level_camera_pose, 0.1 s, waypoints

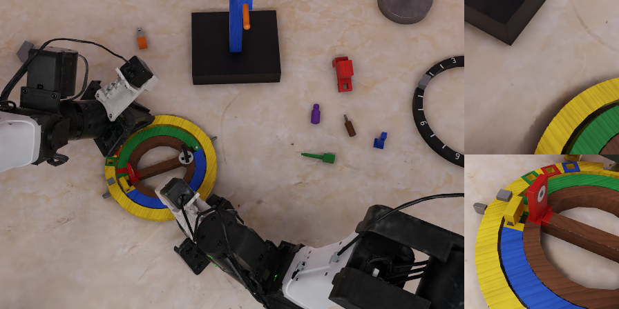R -82 816 244, -65 50 57, 66 1 75, 0. L -141 801 400, 63 67 39, 54 -2 -84, 11. Camera 845, 0 92 39, 100 0 0
R480704311435550557566501575000 L465700350563567539554498416011

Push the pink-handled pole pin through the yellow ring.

R481707310437554556566499575000 L465702349554578532553498415000
